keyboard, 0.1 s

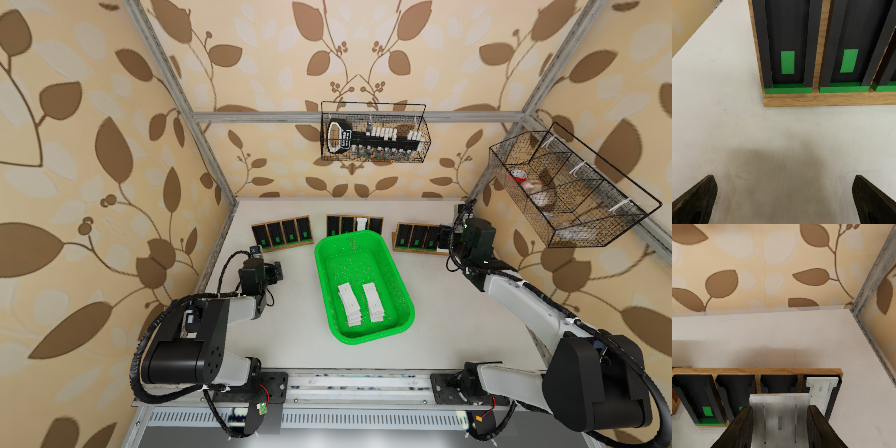R 369 595 468, 9 43 90, 100 -1 -10, 38. L -276 748 409, -19 56 81, 98 2 22, 94. Camera 792, -1 77 63, 100 1 0

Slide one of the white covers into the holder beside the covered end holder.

R> d1 r5 w12 i3 x4
